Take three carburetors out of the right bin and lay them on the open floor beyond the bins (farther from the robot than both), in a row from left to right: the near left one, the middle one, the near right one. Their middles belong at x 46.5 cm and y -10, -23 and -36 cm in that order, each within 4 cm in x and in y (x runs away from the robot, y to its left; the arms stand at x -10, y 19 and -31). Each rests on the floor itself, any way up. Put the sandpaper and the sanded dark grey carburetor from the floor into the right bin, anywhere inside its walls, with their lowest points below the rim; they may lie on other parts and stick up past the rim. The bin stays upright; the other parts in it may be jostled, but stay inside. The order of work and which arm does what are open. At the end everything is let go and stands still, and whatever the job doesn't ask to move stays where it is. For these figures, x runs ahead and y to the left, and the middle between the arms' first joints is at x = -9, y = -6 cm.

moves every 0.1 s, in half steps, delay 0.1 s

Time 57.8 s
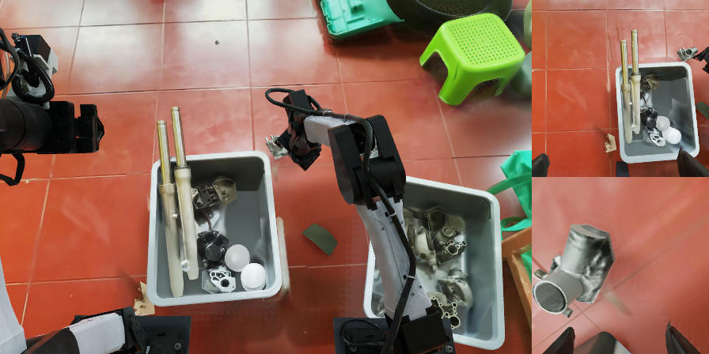C565 R518747374490597521577521439065 L425630324500587550600500500092

R529516431496440480500
R529516431497440482500
R531514431497442482500
R529514431495442483500
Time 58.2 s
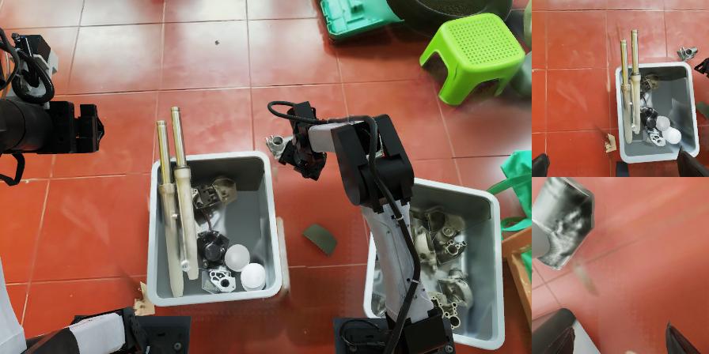C565 R522748363492598517593514466065 L425630324500587550600500500092

R529514431495440483500
R531514431495440485500
R531514431495440485500
R531514431495440485500
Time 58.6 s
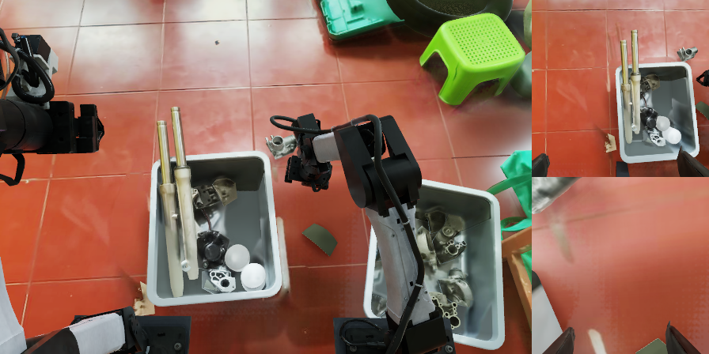C565 R526749355493599513599508489065 L425630324500587550600500500092

R531514431495440485500
R531514429493440485500
R531514429493440487500
R531514427493440487500
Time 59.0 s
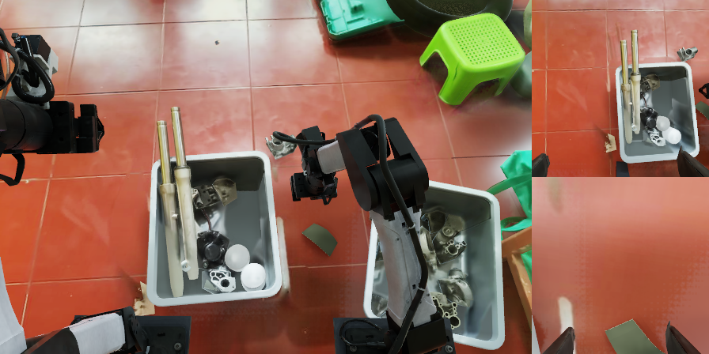C565 R530750344496599509598502520065 L425630324500587550600500500092

R531514427492440489500
R531516427492440489500
R529514429492440489500
R522512445492456491500
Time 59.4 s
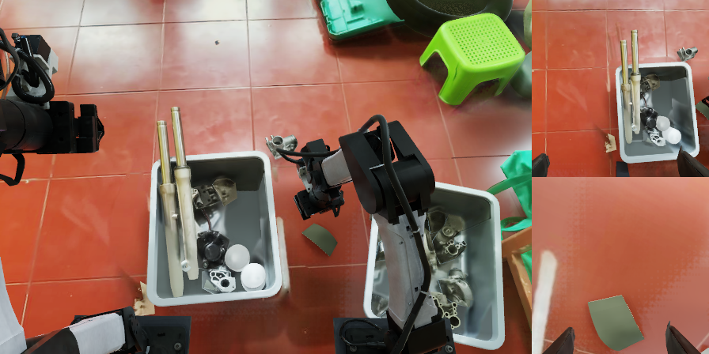C565 R534751335498600506589499546065 L425630324500587550600500500092

R521510449493460493500
R517510454495462495500
R519510449493464495500
R518510456493470495500
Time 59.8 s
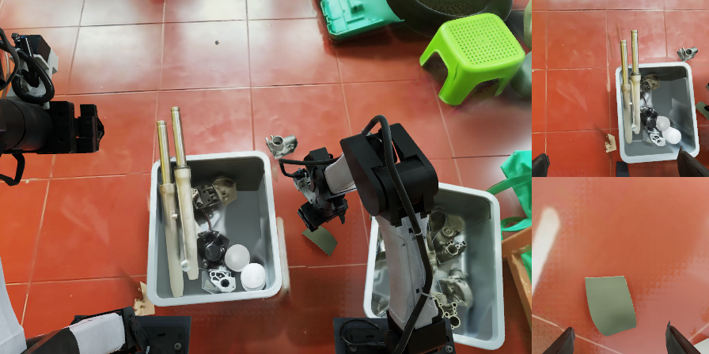C565 R536751331499600504581499559065 L425630324500587550600500500092

R515510460493474495500
R514510465495476497500
R514508465495478497500
R515508462493478495500
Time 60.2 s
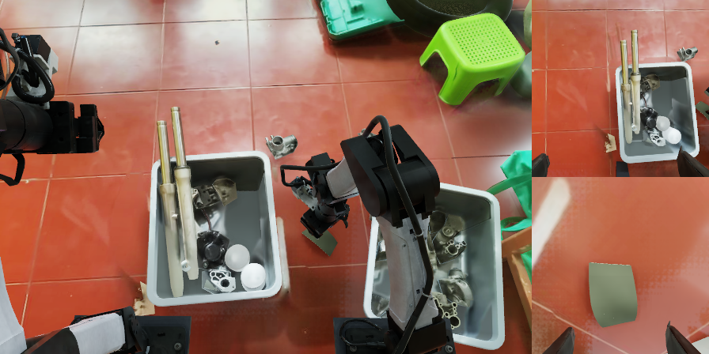C565 R537752328499600503574499568065 L425630324500587550600500500092

R515508462493480495500
R514508465495482497500
R510508469495486497500
R510508476495490497500
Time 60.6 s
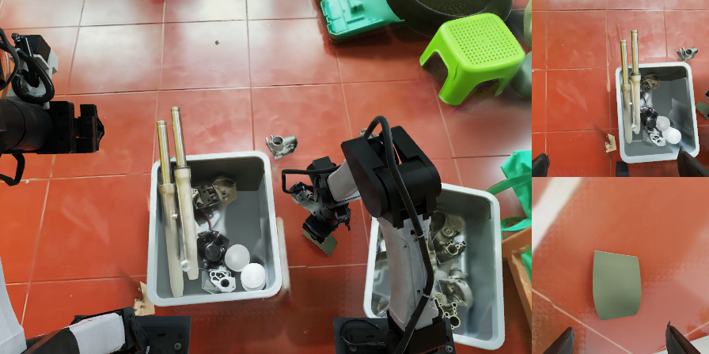C565 R538752326500600502568499573065 L425630324500587550600500500092

R508506478495494497500
R506506478496494499500
R506506478496496499500
R505506483
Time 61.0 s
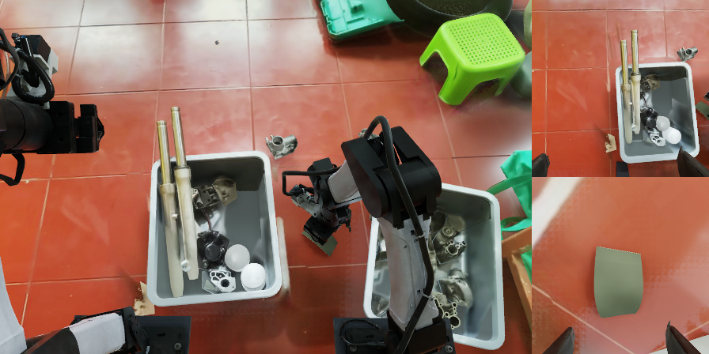C565 R539752324501600501566499575065 L425630324500587550600500500092

R504504489
R501504494
R501502496
hold
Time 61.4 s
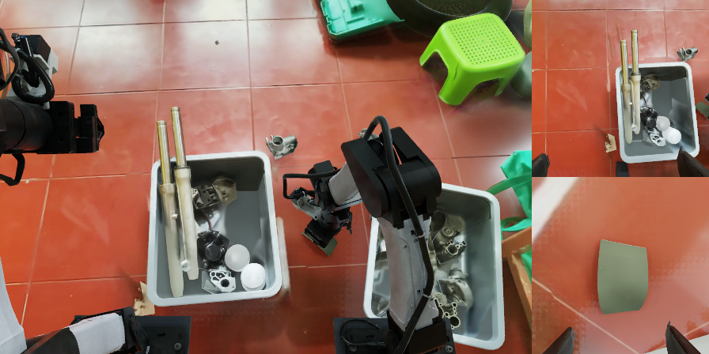C565 R539753323501600500566499575065 L425630324500587550600500500092

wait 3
R500522500
R500542502
R503542495
R506550489493502497500
R502544500
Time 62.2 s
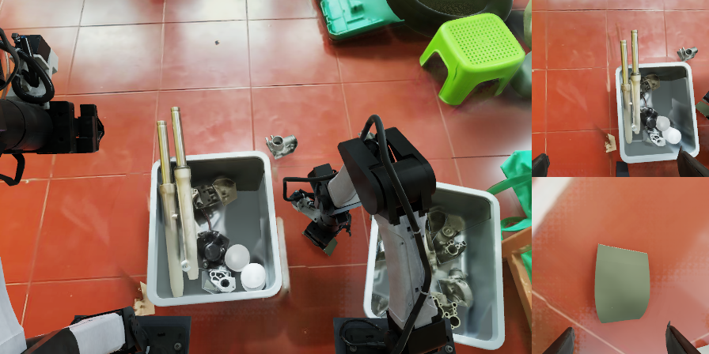C565 R539757323501600501566499575065 L425630324500587550600500500092

R500544502
R502540500
R502536500
R500534502
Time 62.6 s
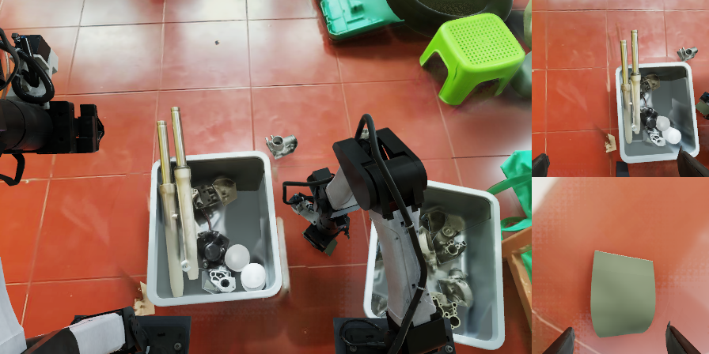C565 R539761323500600501566499575065 L425630324500587550600500500092

R500532500
R502532500
R502532500
R502528500
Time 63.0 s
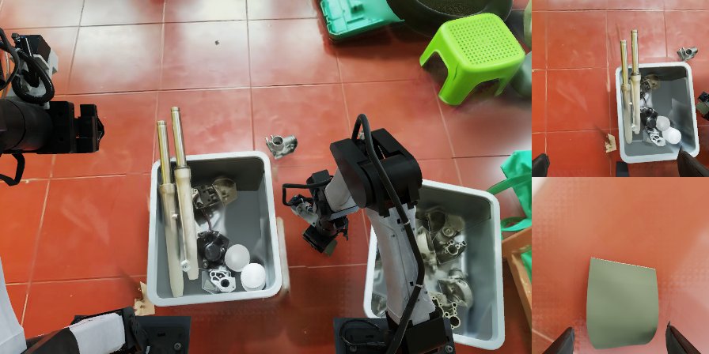C565 R539764323500600502566499575065 L425630324500587550600500500092

R502522500
R502516500
R502516500
R502516500
